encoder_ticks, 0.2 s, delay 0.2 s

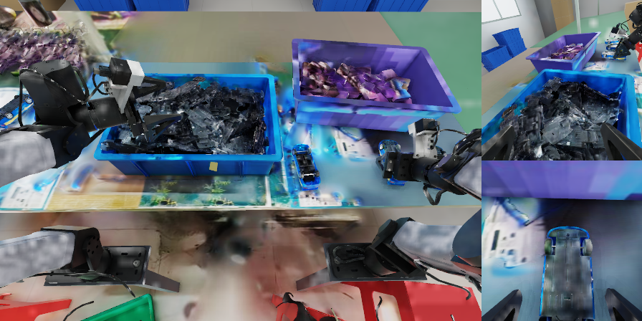R joints -45 66 21 -10 -27 -32, 242 -431 42, 69 -3 -72, -6 -100 -2, 86. L joints -4 65 30 21 57 25, 293 150 214, 46 -87 -15, -88 -43 -21, 91. Camera -84 0 556, 54 -2 -84, -1 -100 1
1542,2795,2292,1933,1740,1683,86,1997,2792,2387,2289,2699,2330,91

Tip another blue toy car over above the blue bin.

1573,2878,2257,2085,1778,1727,45,1997,2792,2387,2289,2699,2330,92
